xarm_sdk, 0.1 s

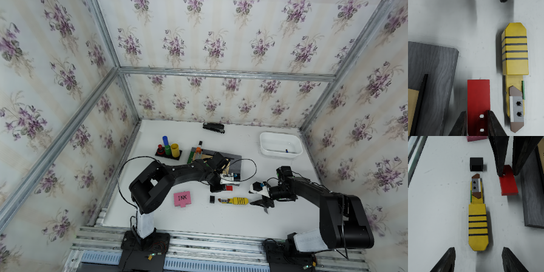R 210 -160 63, 0 78 -63, 100 0 0, 49. L 258 -26 53, 4 -51 -86, -100 -5 -2, 23. Camera -127 58 889, 65 4 -76, 7 -100 1
right.set_servo_cartesian([210.4, -160.2, 62.7, 179.6, -51.2, 90.3])
right.set_gripper_position(444)
left.set_servo_cartesian([257.8, -26.2, 53.5, -178.5, -30.6, -88.1])
left.set_gripper_position(211)

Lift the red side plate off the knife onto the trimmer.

right.set_servo_cartesian([210.3, -160.1, 62.7, 179.7, -51.2, 90.3])
right.set_gripper_position(448)
left.set_servo_cartesian([274.8, -21.0, 38.2, -180.1, -30.3, -89.1])
left.set_gripper_position(111)
